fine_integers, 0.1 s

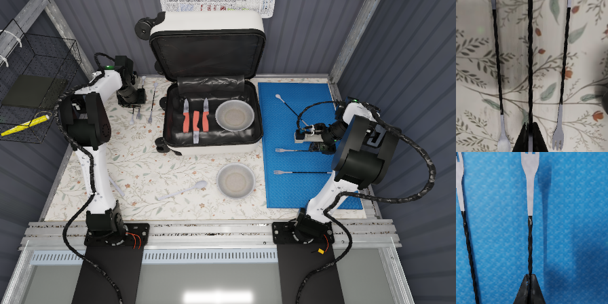R 294 -376 57, 8 29 -95, 100 -7 7, 3. L 520 316 50, 31 2 -95, 7 -100 0, 6. Camera -179 -47 827, 52 -1 -86, -1 -100 1
29383,-37581,5698,-21552,-20278,-3957,336,51960,31612,5047,-30880,-1063,-4918,569

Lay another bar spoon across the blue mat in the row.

28609,-36920,4105,-20737,-20569,-4200,0,51965,31610,5047,-30875,-1063,-4947,0
